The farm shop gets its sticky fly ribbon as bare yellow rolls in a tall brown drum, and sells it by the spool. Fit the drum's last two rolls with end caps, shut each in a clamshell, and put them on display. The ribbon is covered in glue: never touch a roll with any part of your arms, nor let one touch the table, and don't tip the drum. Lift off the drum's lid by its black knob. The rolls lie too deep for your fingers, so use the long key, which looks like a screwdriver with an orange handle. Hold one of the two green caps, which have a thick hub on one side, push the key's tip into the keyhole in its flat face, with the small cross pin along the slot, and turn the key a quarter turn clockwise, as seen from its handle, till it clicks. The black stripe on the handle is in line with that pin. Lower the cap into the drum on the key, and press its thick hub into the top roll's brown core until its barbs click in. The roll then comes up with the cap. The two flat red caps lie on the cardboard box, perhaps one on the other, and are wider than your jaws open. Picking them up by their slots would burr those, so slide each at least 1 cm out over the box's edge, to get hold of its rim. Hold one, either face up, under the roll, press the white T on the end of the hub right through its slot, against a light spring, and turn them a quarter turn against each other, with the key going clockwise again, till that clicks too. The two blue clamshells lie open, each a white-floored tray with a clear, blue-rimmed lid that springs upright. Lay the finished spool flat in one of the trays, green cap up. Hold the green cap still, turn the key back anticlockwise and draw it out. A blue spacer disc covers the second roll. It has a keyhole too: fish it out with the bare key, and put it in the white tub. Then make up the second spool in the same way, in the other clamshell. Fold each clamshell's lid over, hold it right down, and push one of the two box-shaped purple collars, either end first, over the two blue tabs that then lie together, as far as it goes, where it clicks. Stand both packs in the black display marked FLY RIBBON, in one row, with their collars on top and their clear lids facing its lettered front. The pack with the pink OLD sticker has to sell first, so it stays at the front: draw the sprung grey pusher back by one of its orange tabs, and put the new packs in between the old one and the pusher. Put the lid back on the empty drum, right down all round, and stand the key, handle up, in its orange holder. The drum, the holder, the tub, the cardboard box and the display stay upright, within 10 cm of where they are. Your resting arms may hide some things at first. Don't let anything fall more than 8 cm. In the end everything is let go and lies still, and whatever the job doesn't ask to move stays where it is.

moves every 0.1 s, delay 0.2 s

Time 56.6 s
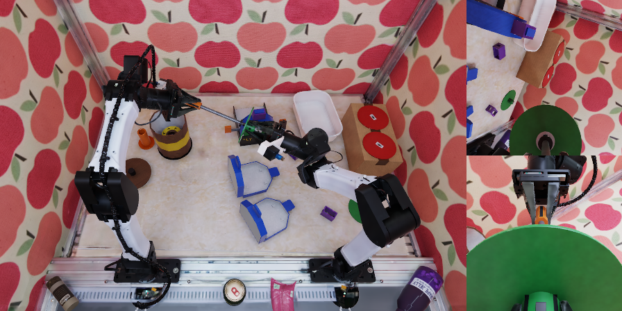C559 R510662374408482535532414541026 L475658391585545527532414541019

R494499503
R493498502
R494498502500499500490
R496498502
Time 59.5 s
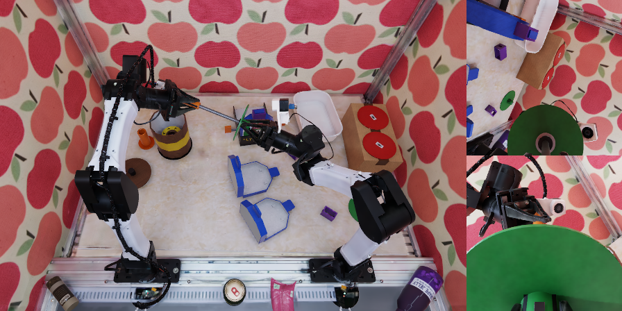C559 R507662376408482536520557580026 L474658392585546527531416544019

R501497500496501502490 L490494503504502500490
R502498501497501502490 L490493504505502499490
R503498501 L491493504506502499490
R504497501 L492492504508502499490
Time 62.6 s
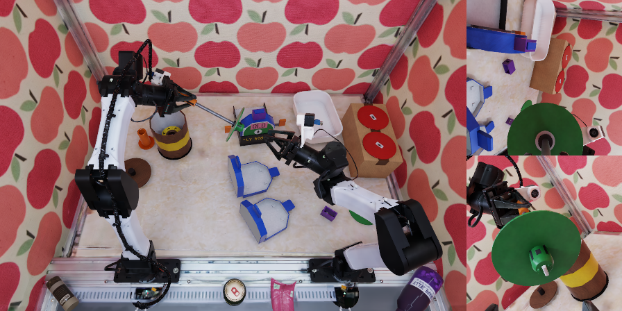C559 R527666368415488551538553576064 L471656394581549532545413520019

R560542480515524453500 L457485493529488542490
R561548492511523450500 L454490493528487543490
R562553499507521449500 L451496496527486544490
R563555506504518448500 L450497499525484545490
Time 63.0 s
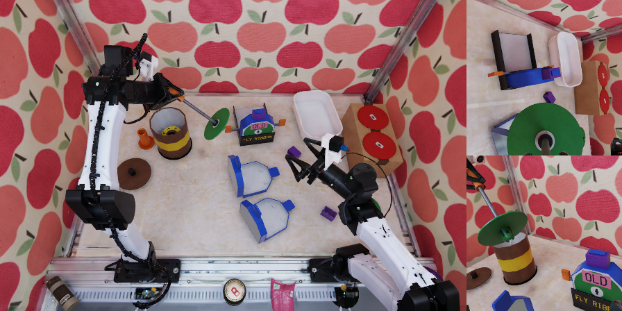C559 R547667358431499573572515568093 L461648392561559553573432493019

R564552509501516447500 L449494500525483545490
R563545509499511446500 L453491500522482540490
R563535509498508446500 L456489499520482535490
R564527510495504446500 L465489501516483525490
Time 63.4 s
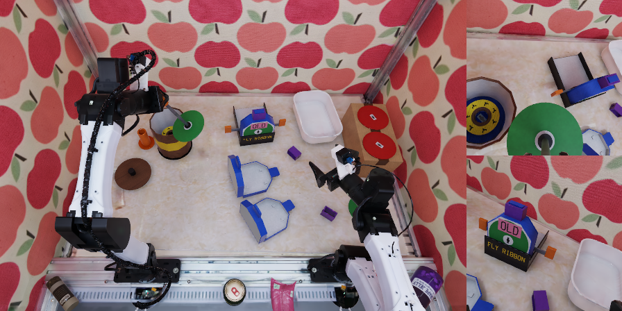C559 R570680360459520589585473546093 L450649388533563570594471482019

R564525511492502447500 L472490502512484516490
R565525511487498449500 L481492502508486508490
R565525511484496451500 L486493502505487502490
R565525511481493454500 L490494501504488499490
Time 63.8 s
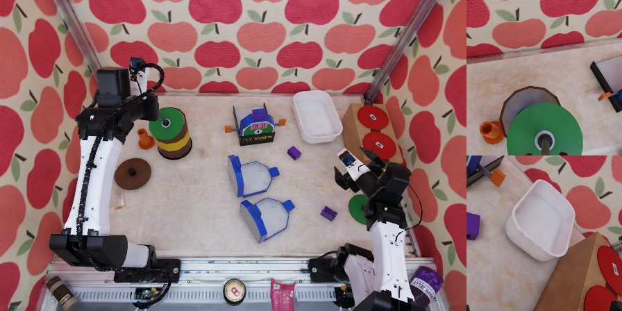C559 R593689363486541590567437539093 L443648387515560579598499482019

R565525511479491456500 L491494501504488498490
R558521510479490463500 L491494501504488497490
R552517510480489469500 L491494501504488497490
R537512509485491479500 L491494501504488497490
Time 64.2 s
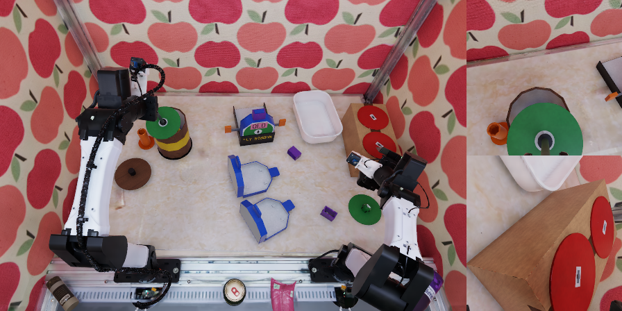C559 R615698366508561579538425554093 L443648387513559579598502483019

R525509508489492487500 L491494501504488497490
R511506506493493493500 L491494501503489497490
R504503505496494497500 L492495501502491497490
R500502504497495499500 L493498501501493498490
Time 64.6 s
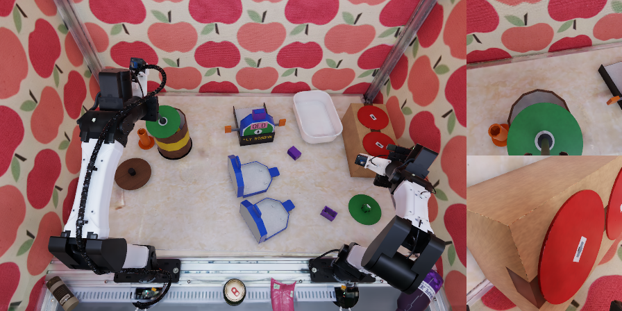C559 R628702368518569571520427566093 L442647387511557581599502486019

R499502504498496500500 L496500500500496498490
R499502504498496500500 L498501500
R499502504498497501500
R499502504499497501500
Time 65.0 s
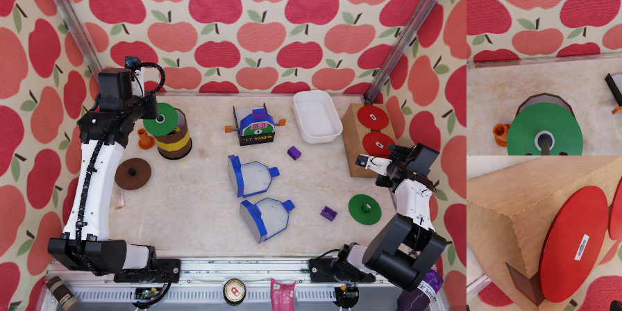C559 R629702368518569570517428567093 L440646387506556583600500493019

R498502503
R497501501
R497500501
R498499501
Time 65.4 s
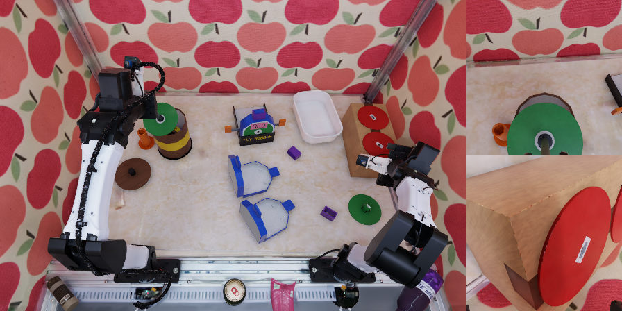C559 R629703368517570569516429569093 L440646387506556583600499493019

hold
hold
hold
hold
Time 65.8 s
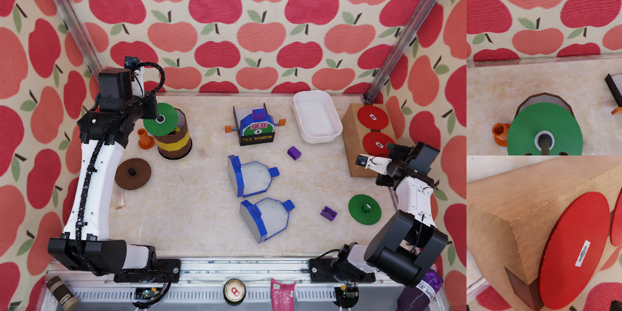C559 R628703369516570569516429569093 L440646387506556583600499493019

R502501503501501499500 L501501504
R503502506 L501501508501501501490
R504509512502501499500 L502503517
R504514517503501498500 L503505527502501501490
R504519517503501498500 L504511538
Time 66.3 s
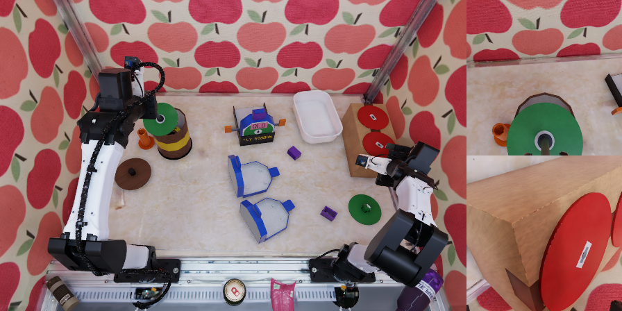C559 R628704369515571569516429569093 L440646388506555583600500493019

R501523514502501498500 L504513545502501501490
R498526507 L503516537503500501490
R497526502 L503514527505500501490
R497519500500501499500 L502515515505500501490
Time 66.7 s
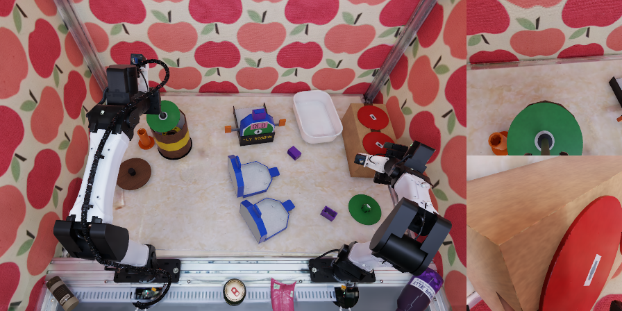C559 R630709373515570570516429568093 L441652396506557582600500493019

R497512499 L502519509
R497508494499500499500 L502517505502501500490
R496508487 L501511502503501500490
R495508481 L501501497504501500490
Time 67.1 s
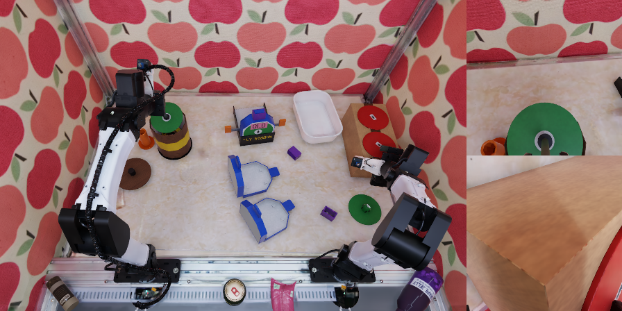C559 R629713373515570570516429568093 L442661400506557582600500493019

R494507476 L500497492504500501490
R494507473 L500495491504500501490
R494507472 L500496492503500501490
R494507477 L500504496
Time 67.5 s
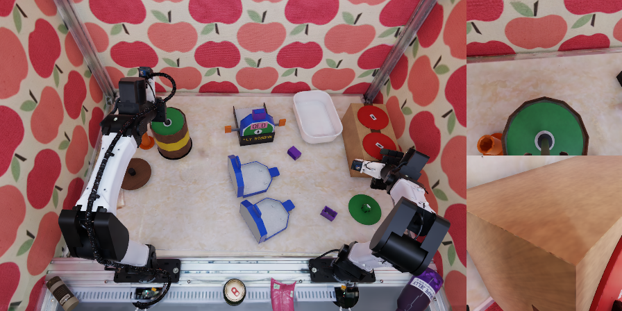C559 R629713370516570570515428568093 L442665399506557582600500493020

R494508482498500501500 L501511500498500501490
R493505488 L501519501495500501490
R492502490497500502500 L501526502491500501490
R493496491498500502500 L501531507486501501490
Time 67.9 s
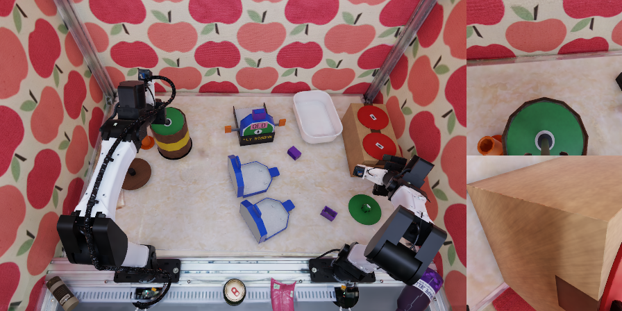C559 R629713365516570570516428568093 L441665398506555583600500493020

R494492492 L502536512480501502490
R496483494 L502533517477500502490
R497476497 L501526517477500502490
R498477499 L501519517480500502490
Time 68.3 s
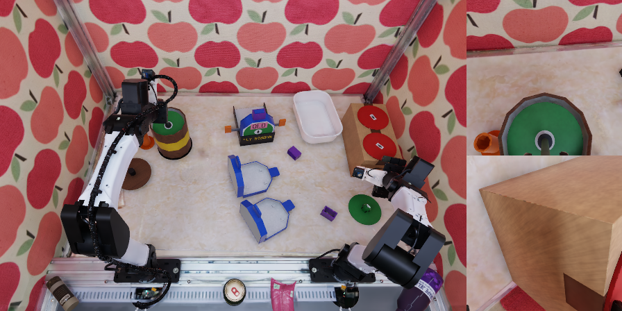C559 R628713363515572568517430570093 L442670401506562578600500493020

R498482499501500499500 L502517518483500502490
R497492498 L501522512489500502490
R497496497 L501525509494500501490
R498496498 L501525505497500501490
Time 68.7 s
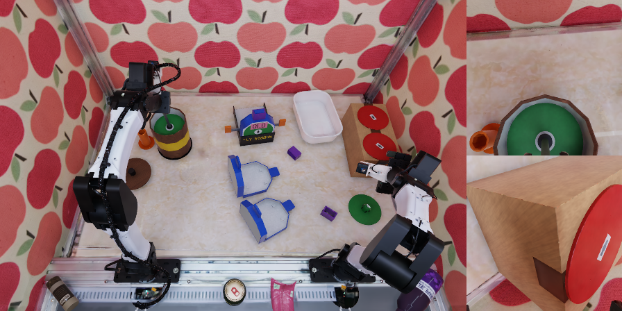C559 R629706363516571569516429569093 L442674408505574567600500493020

R499495499 L501525505
R499495500 L501523504
R499495500 L501520504
R499495500 L501516503
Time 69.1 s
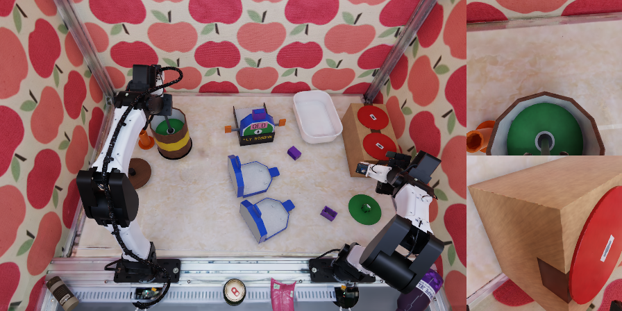C559 R628706363515571568517430569093 L442680409505576565600500493020

R499497500 L501515502
L501515501
L501512501
L501514501497500500490
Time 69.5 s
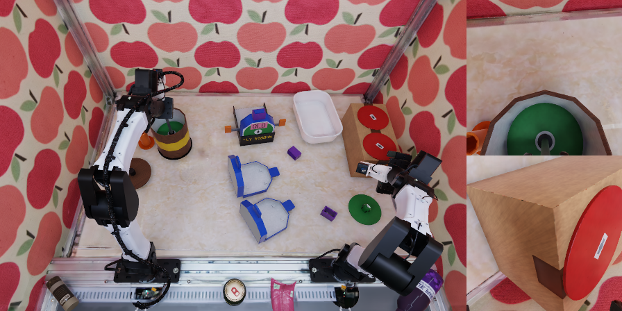C559 R628705363516570569516429569093 L442683409505576565600500493020

L501516501496500501490
L501516501496500501490
L501516501496500501490
L501515501496501500490
L501516501496501500490
L501515501496500501490
L500515501496500501490
L500515501497500501490
L501515500497500500490
R502501503501501499500 L501513499496500500490
R504501507 L501512497494500501490
R505504516502502499500 L501505495494500501490
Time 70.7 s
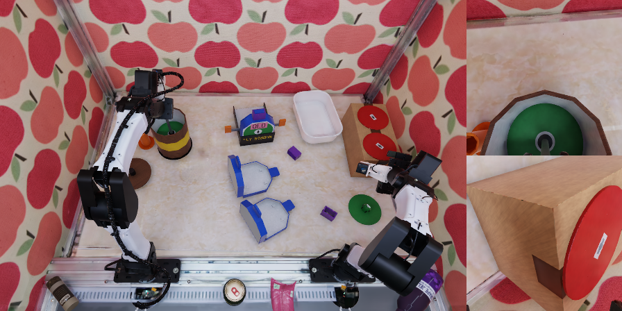C559 R628705363516570569516429569093 L442683409505575566600500492020

R505507525 L501497494493500501490
R504512530 L500487493493500500490
R505512531503500498500 L500477491494500500490
R505512523504500497500 L500467489496501500490
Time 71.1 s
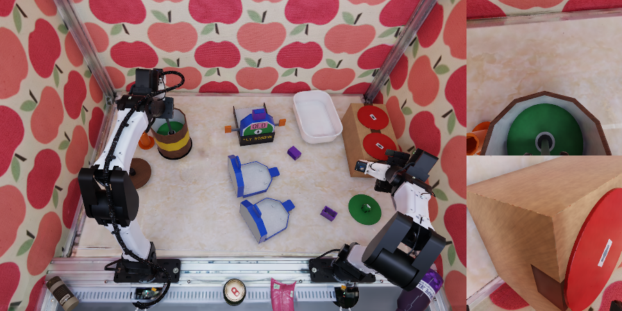C559 R628708366516571568518430569093 L443684410505576564600501492020

R504512516504500497500 L500459489
R503513509503500497500 L499455490
R500519504 L499455491500500500490
R497521499499499501500 L499457489502500500490
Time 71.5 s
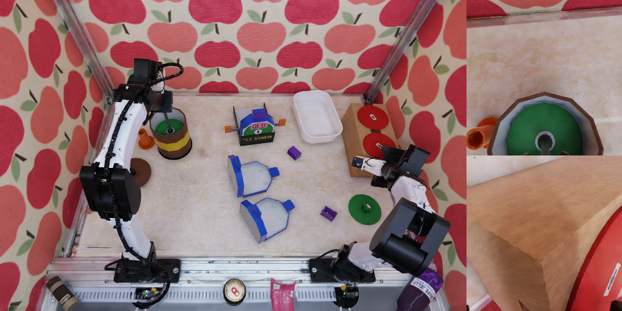C559 R629711372517570569517429568093 L443677410504579562600501492020

R495518497 L499458487504500500490
R495513492498498501500 L499454484507500499490
R494513486498498501500 L499447483511500499490
R494513481498498502500 L498441478514500499490
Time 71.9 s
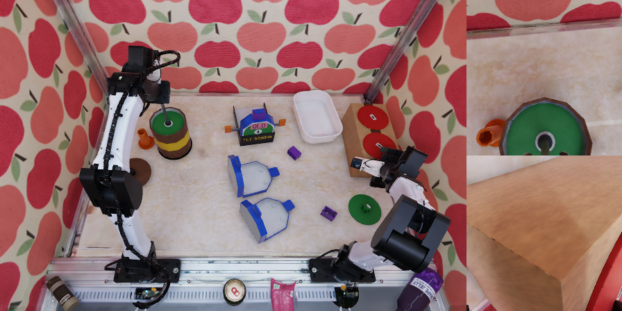C559 R630714372518569570516428567093 L442667410504577563600501492020

R492514477497498502500 L498432471518500499490
R493513481497498502500 L498434472517500499490
R493513481496498502500 L497441463518500499490
R493513481496498502500 L497453459517500499490
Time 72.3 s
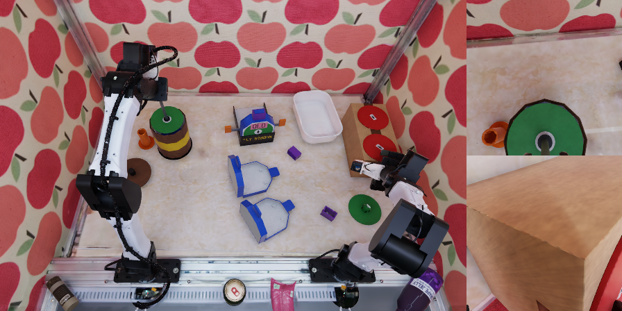C559 R629714369518568571516427567093 L442659407505573568600501492020

R493513481497498503500 L497464460515500499490
R493513484496498503500 L497462459516500499490
R493513487496498503500 L497460462518500499490
R493513490496498503500 L498464469516500499490
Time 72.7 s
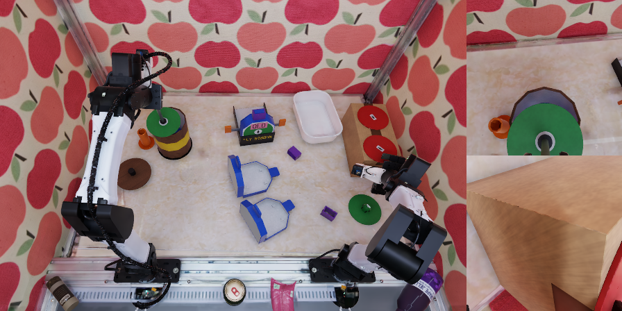C559 R629714366519568571516427567093 L441653396505568573600501492020

R492509489496498504500 L498466475514500499490
R492504489496499504500 L498469482512500499490
R492499489496499504500 L499474487510500499490
R493494492496498503500 L499477489508500499490
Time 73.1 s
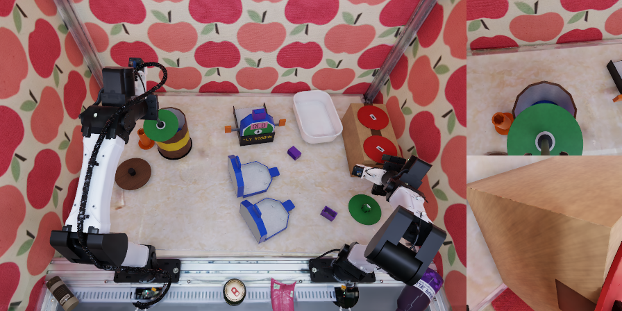C559 R629714365518569570516428567093 L441649387506562578600501492020

R495489495497498502500 L499475492508500499490
R497486498 L499475492509500499490
R498488498 L499475492509500499490
R498490497 L499475492508500499490
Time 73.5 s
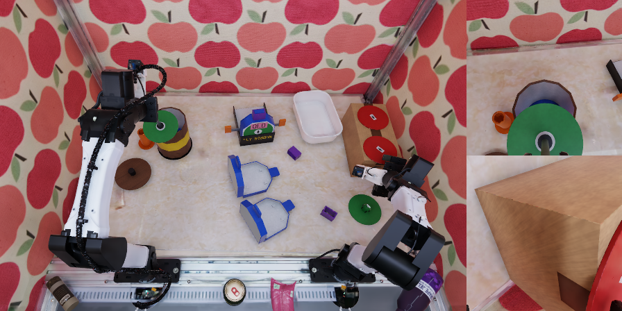C559 R628711363517571568517430569093 L441649386506562579600501492020

R498494498 L499476494508500499490
R498493499501499500500 L500482497506500499490
R499492500 L501488500504500500490
R500490501502499499500 L501493501
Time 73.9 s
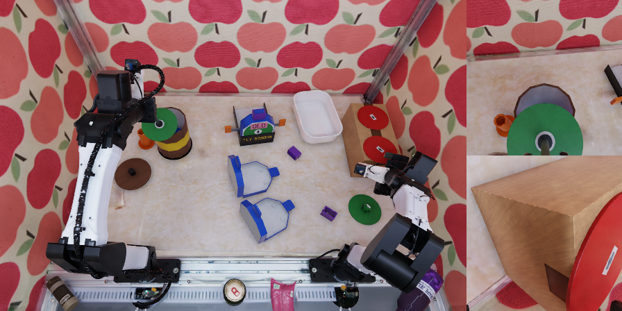C559 R628708363516572568518431570093 L441646384506558581600501492020

R500492502 L500495501
R500494501 L499497501
R500496501 L499498501
R500497500
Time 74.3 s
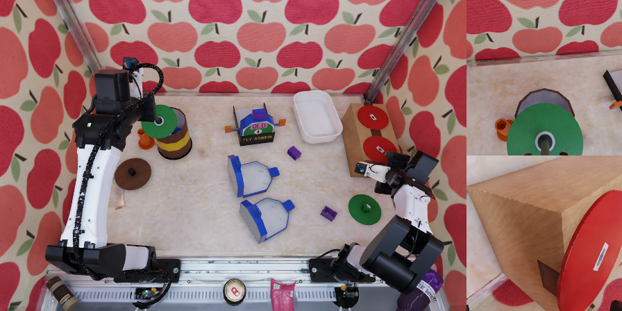C559 R628707363517571568517430569093 L441644384506556583600501492020

R500496501
R500496501
R500497501
R499498500
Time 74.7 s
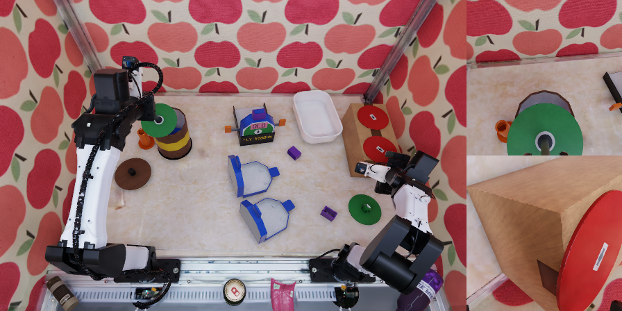C559 R628706363517571568517430569093 L441643384506555583600501492020

hold
hold
hold
hold
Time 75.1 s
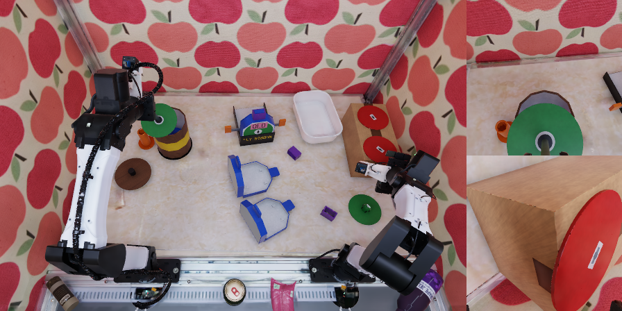C559 R628706363517571569517429569093 L441643384506555583600501492020

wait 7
R502502503
R503502506501501499500
R503506513
R503510520
R503516519502501499500
R503517517
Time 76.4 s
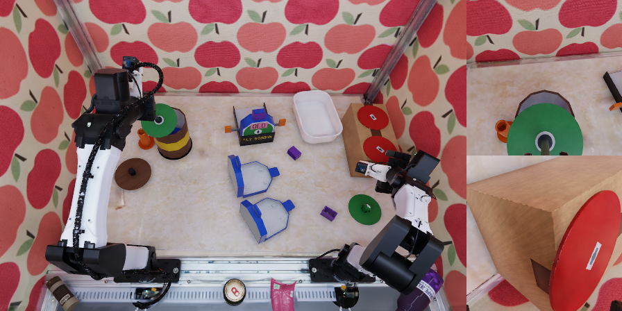C559 R628706364516570569516429568093 L441643384506555583600501492020

R503518511503501498500
R501523506
R500525503
R499523502499501500500
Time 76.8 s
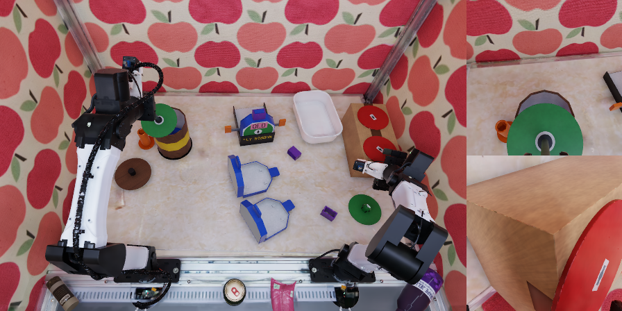C559 R629710368516569570516428567093 L441643384506555583600501492020

R498517501
R496515498498500501500
R495515493497500501500
R495515490496500502500
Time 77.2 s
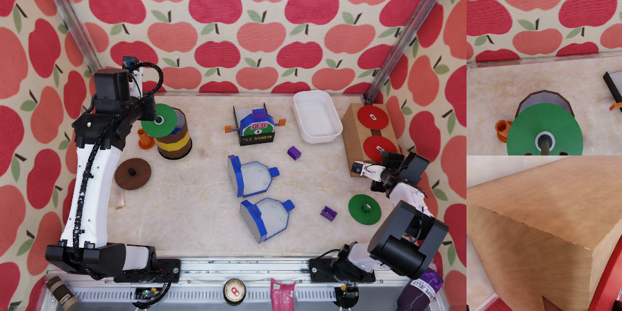C559 R629714369516568571515427567093 L441643384506555583600501492020

R495516487496500502500
R493515485496500502500
R493515483496500502500
R494515485495500502500
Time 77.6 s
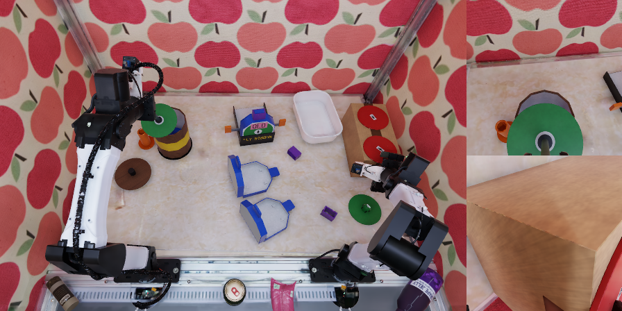C559 R629714368517568572514426566093 L441643384506555583600501492020

R495515487495501502500
R496515488496501503500
R496515488496501503500
R496515489496501503500
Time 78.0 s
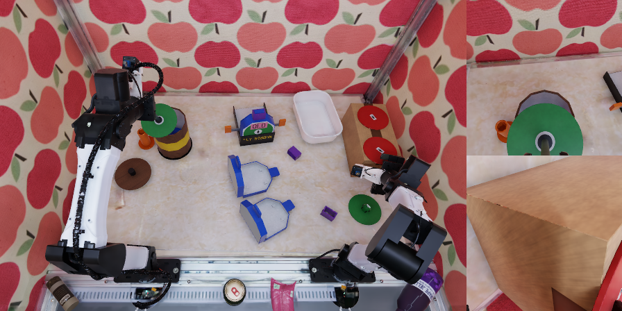C559 R629714367517567572514426566093 L441643384506555583600501492020

R495515491495501502500
R495514491495501502500
R495514491495501502500
R495515491495501502500
R496514492495501502500
R496514492495501502500
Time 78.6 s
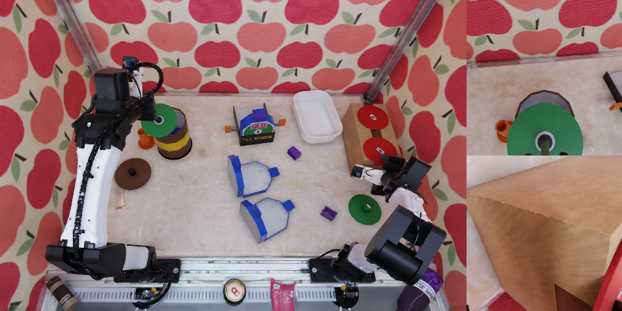C559 R629714366517567572514426566093 L441643384506555583600501492020

R497514492495501502500
R497514492495501503500
R497513492495501503500
R496513493495501503500
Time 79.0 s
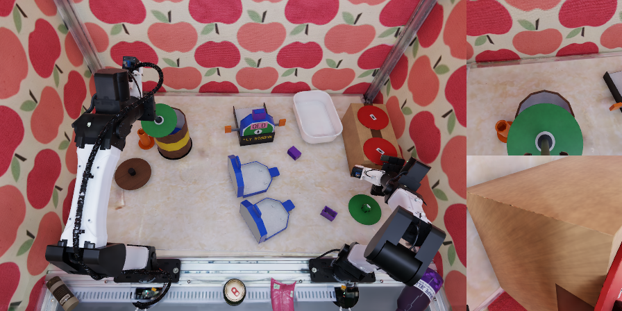C559 R629714366517566573514425565093 L441643384506555583600501492020

R496513493495501503500
R496512492494501503500
R495512491493501504500
R495509490493501504500
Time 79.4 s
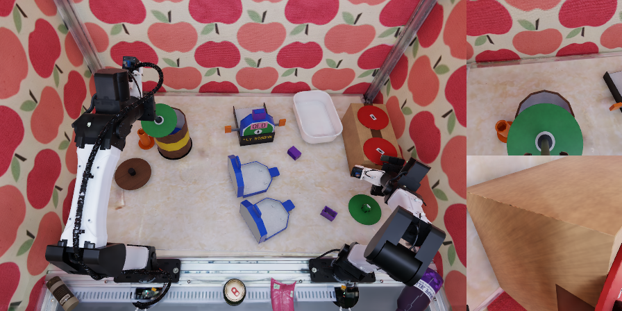C559 R629714366517566573514425565093 L441643384506555583600501492020

R495505490493501504500
R496497492495501504500
R496491495496500504500
R499478502504499501500
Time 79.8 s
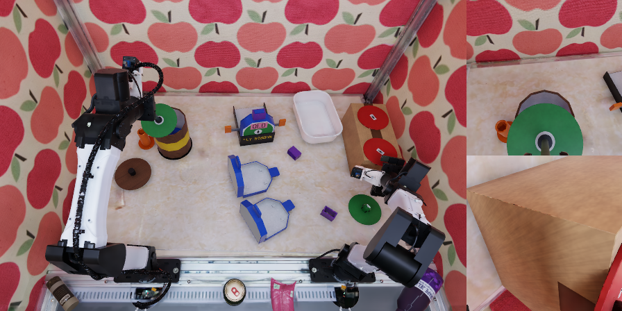C559 R628714365518567572514426566094 L441643384506555583600501492020

R502464510513498497500
R502457513529497493500
R502452515544495489500
R501452514552494486500
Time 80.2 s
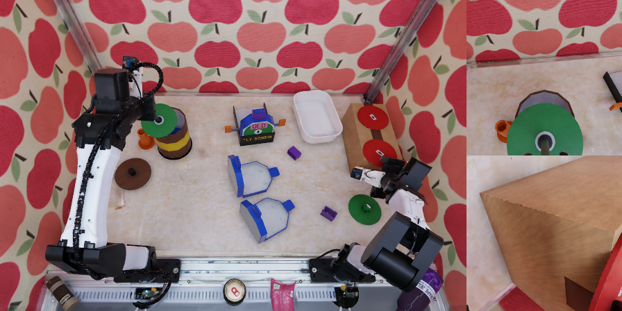C559 R627713363516569571516427567094 L441643384506555583600501492020

R503443518557494483500
R505438519556494480500
R505438517557495479500
R506449517545496482500
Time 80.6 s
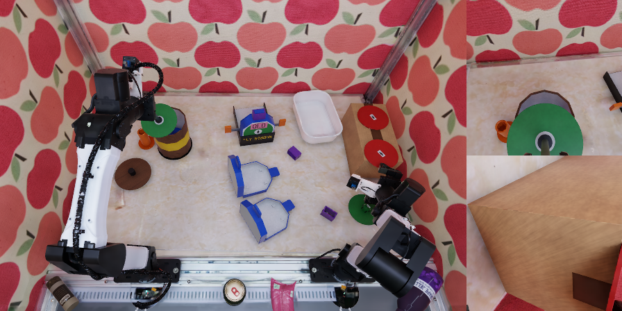C559 R625716361518547587515412544094 L441643384506555583600501492020

R506458518535498486500
R504458516529497487500
R503456515524497488500
R503451513521497488500
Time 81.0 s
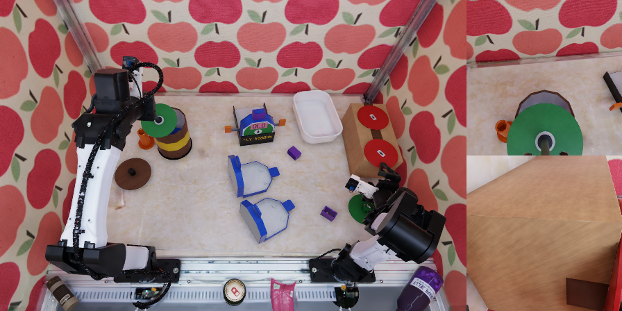C559 R627717363520529594512404527094 L441643384506555583600501492020

R503452512519497488500
R501460510515497490500
R501465510513497492500
R500467509512497492500
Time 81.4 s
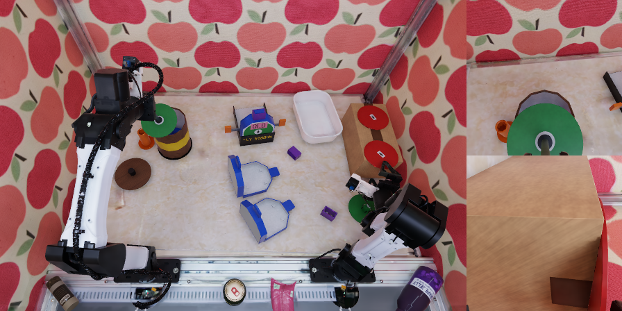C559 R628714365521520596509402518094 L441643384506555583600501492020

R500469509512497492500
R501472508510497493500
R502477506508498494500
R501485504506499496500
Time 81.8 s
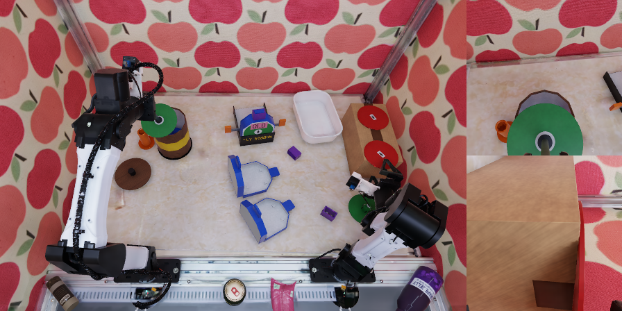C559 R627710366520515597506401514094 L441643384506555583600501492020

R501491501503500497500
R501496500
hold
hold
